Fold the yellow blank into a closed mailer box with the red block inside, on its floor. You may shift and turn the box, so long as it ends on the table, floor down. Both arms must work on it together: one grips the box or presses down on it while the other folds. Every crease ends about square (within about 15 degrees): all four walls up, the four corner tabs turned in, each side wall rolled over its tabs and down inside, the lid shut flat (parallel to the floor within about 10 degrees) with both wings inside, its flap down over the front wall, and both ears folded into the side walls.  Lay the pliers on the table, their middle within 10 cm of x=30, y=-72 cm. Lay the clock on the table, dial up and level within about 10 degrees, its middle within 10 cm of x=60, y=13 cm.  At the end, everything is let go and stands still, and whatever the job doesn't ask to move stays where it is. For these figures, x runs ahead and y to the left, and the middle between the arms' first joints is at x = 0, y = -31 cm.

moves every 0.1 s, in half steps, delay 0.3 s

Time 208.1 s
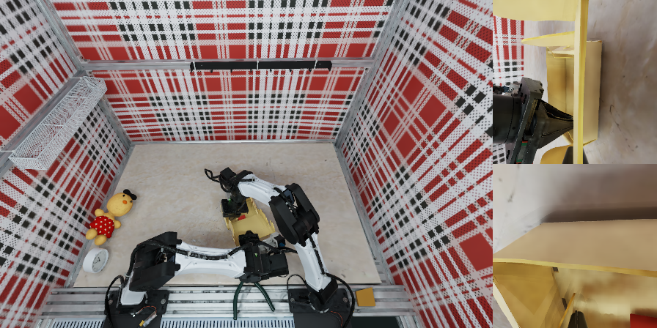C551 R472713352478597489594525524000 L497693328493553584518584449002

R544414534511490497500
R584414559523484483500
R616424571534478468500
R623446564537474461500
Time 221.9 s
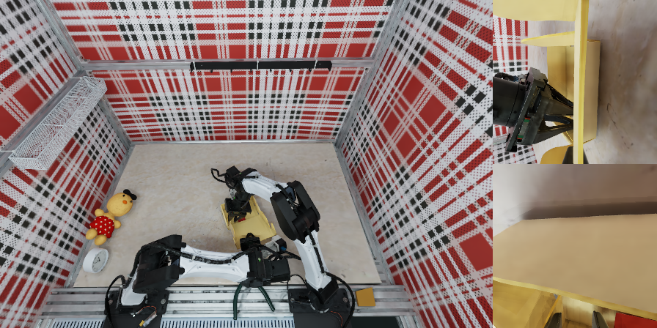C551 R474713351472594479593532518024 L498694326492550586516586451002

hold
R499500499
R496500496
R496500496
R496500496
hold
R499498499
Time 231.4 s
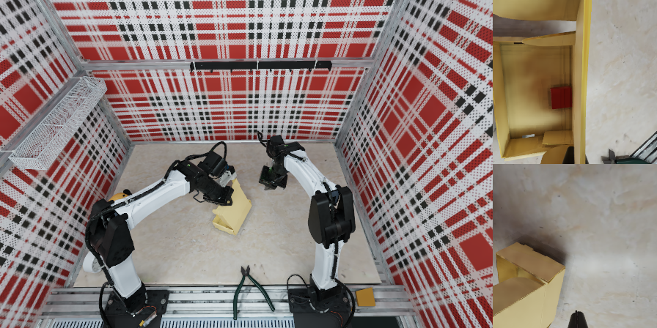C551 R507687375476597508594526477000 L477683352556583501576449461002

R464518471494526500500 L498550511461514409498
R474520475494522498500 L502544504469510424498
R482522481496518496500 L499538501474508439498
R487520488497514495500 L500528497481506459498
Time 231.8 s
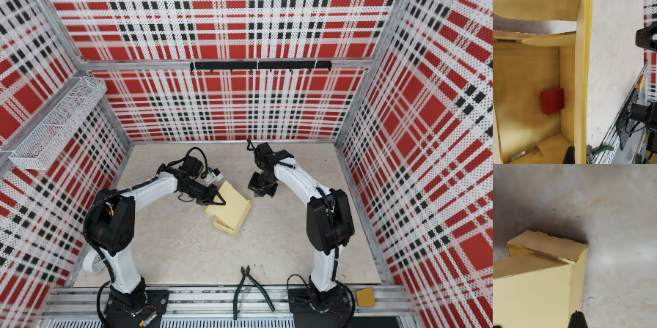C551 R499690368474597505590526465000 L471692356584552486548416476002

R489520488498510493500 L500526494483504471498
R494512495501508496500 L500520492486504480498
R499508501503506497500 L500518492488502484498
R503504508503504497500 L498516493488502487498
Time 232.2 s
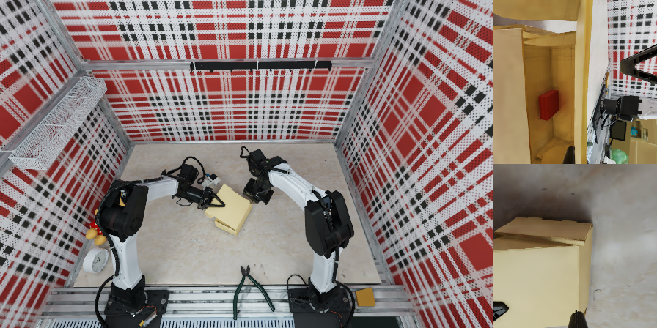C551 R496694363476597503588523459000 L471697357592534482531406483002

R503500511 L498516493488502487498
R505500510 L498516493488502489498
R505500510 L498516493488502489498
R502500510 L498514493490502491498
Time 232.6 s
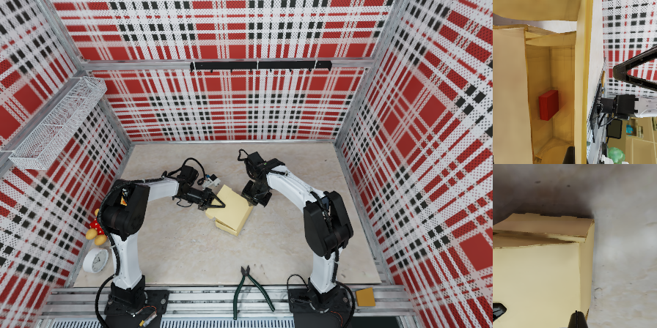C551 R496695362477597502588522457000 L471697357593532481529406483002

R500500508 L498508493493502493498
R500500506 L500506494
R499500504 L500502497
hold
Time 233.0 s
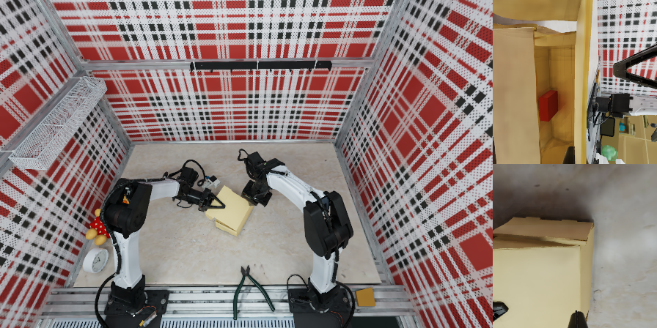C551 R496695363478598503588521457000 L471699357594526479524404487002

hold
hold
hold
hold
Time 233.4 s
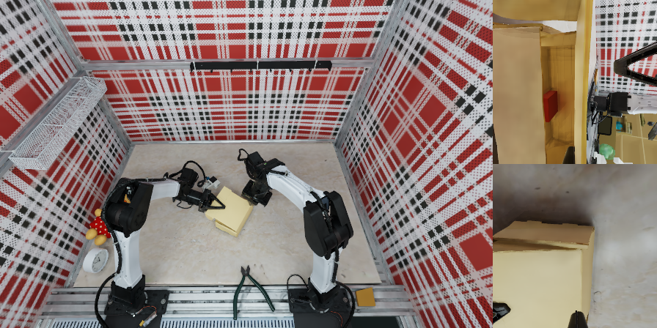C551 R496695363478598504588521457000 L471699357594525479523404487002

hold
hold
R491498510488492513500
R480494522476482527500
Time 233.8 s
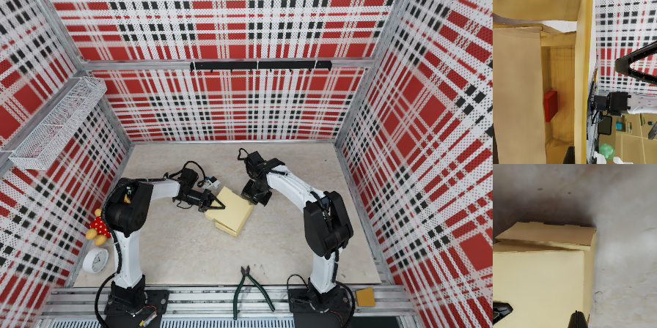C551 R496694364478597504588522457000 L471699356594525479523404487002

R472500547463478539500
R474514557450476544500
R460530545447476541500
R447538530448476540500
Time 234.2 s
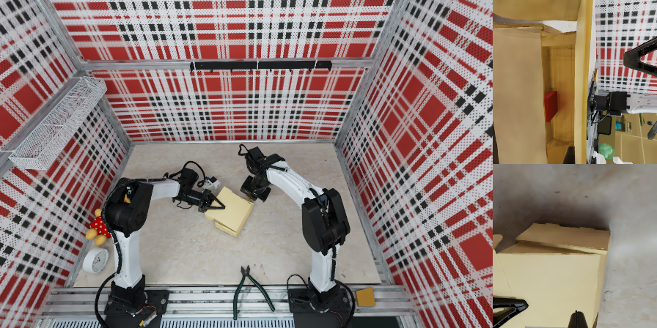C551 R493692371469595500587528459000 L471699356594525479523404487002

R446536500459478531500
R450532487469482523500
R467530468474488514500
R471530466479492511500
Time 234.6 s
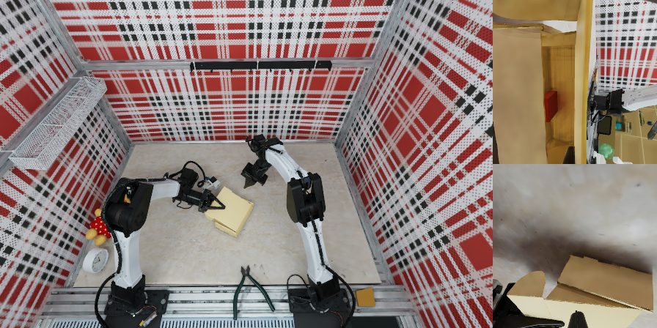C551 R487698386453587482584537461000 L471699356594525479523404487002

R476536460481492507500
R481542461480494504500
R485536468483494504500
R490530475485496505500
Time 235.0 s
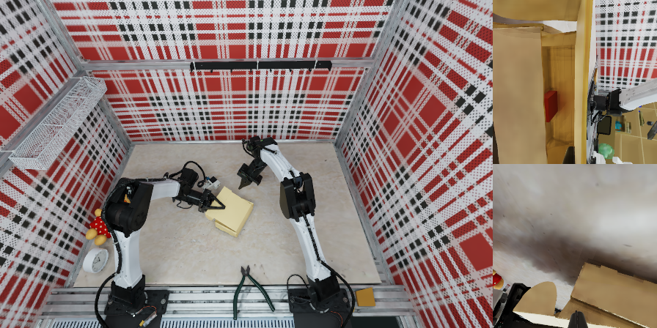C551 R483701384450583475584538461000 L471699356594525479523404487002

R493526478488496505500
R495524479488496505500
R495522479488496505500
R493518481489498503500
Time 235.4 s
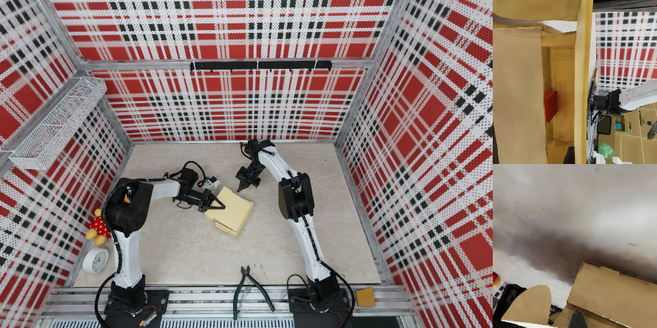C551 R481703382450583473584538461000 L471699356594525479523404487002

R495518482489498503500
R496516486492498500500
R498508493
R498500496
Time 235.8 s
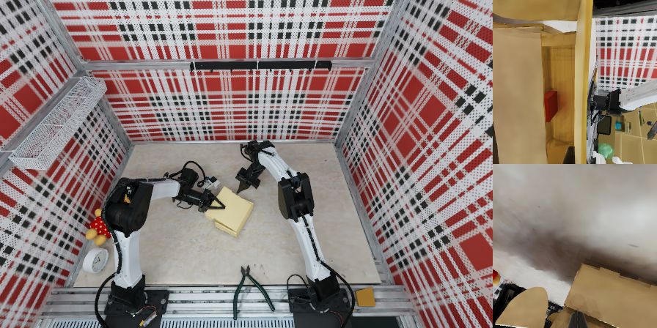C551 R481705381450581470584538461000 L471699356594525479523404487002

R500494497
R501494499
R501494499
R501494499
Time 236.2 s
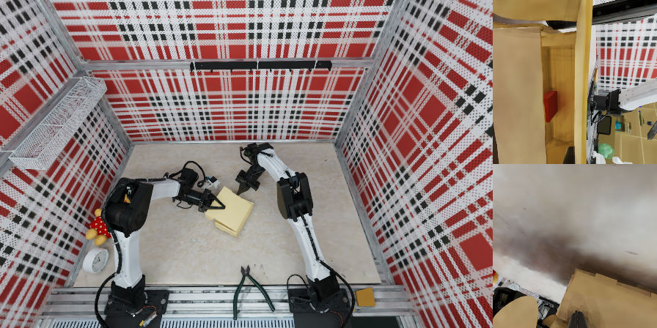C551 R481707380449580468584537461000 L471699356594525479523404487002

R500496500
R500496503
R500496503
R500496503
hold
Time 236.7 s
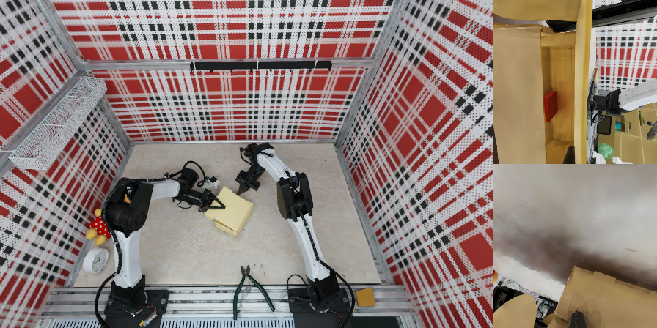C551 R481707379450580467584537460000 L471699356594525479523404487002

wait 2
L501492499504498504498
L501484499506498508498
L504482498509498514498
L503478497511498518498
L505476497514498518498
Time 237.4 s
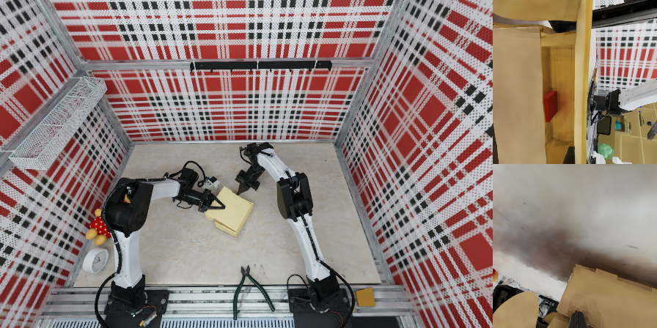C551 R480706380450580468584537461000 L471699357594525479523404488002

L507476498514498518498
L507482495512498516498
L508486494509500516498
L508490494508500512498
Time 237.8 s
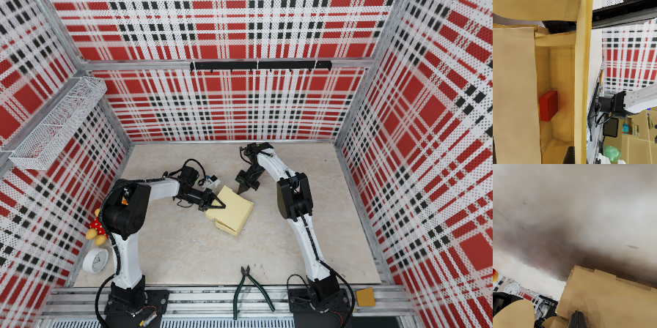C551 R480706380450580468584537461000 L471697356592533480530406485002

L507496495505500510498
L505496494505500507498
L504498496505500507498
L502498494505500507498
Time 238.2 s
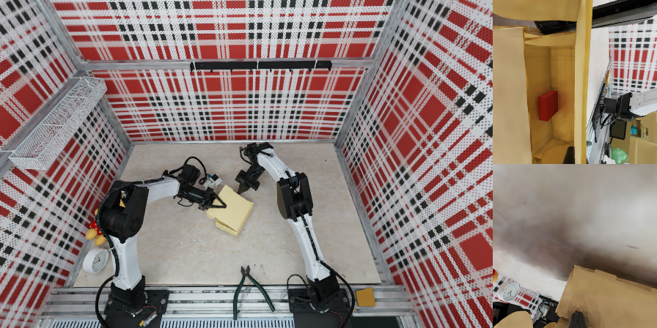C551 R481706380450580468584537461000 L472696356591537481534407483002

L502498494505500507498
L502498494505500507498
L502498494505500507498
L502498494503500505498
L501500496
L498500496
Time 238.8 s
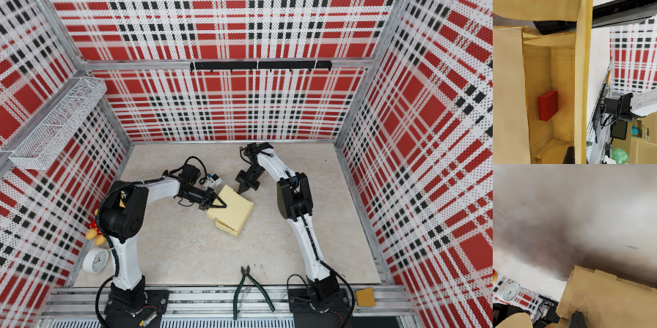C551 R481706380450580468584537461000 L473696356591538481535408482002

L497502497
L497502497
L497502497
L497502497
